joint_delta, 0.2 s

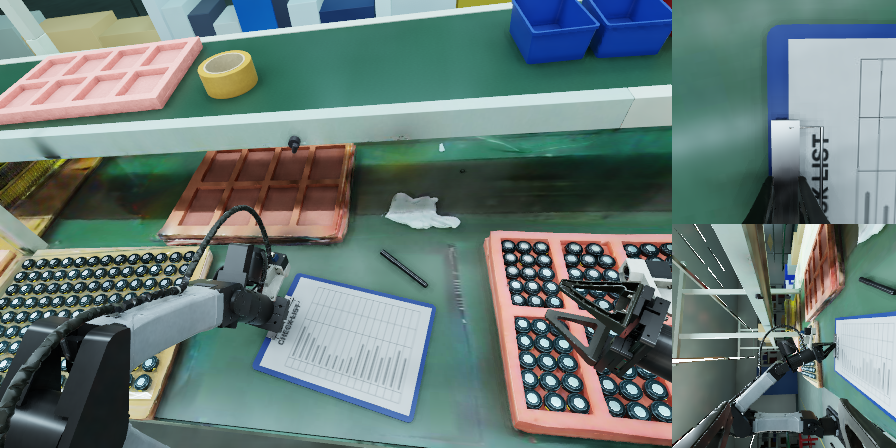R joints -7 49 22 21 -64 82, 257 -189 243, 55 84 -5, 1 -7 -100, 77. L joints -5 93 45 -20 4 8, 332 273 19, 37 -9 -92, -23 -97 1, 19. Camera -1 5 708, 63 19 -75, 12 -98 -15

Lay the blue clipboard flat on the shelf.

R500501500500500500501 L499474525450497500481
